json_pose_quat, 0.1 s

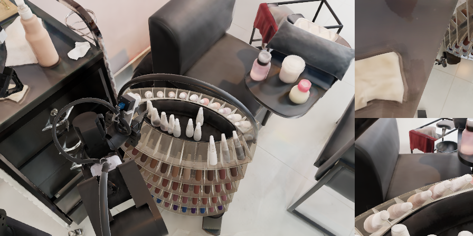R 412 16 825, 96 -20 -21, -22 -97 -9, 25. L 278 281 997, 45 1 -89, 2 -100 0, 92. Camera 6 -242 1522, 51 19 -84, 35 -94 0
{"right": {"position": [0.412, 0.016, 0.825], "rotation": [0.037, 0.770, -0.116, 0.627], "gripper": 0.025}, "left": {"position": [0.278, 0.281, 0.997], "rotation": [0.004, -0.972, -0.010, -0.233], "gripper": 0.092}}

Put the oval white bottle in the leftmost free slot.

{"right": {"position": [0.421, 0.003, 0.808], "rotation": [0.088, 0.751, -0.090, 0.648], "gripper": 0.024}}
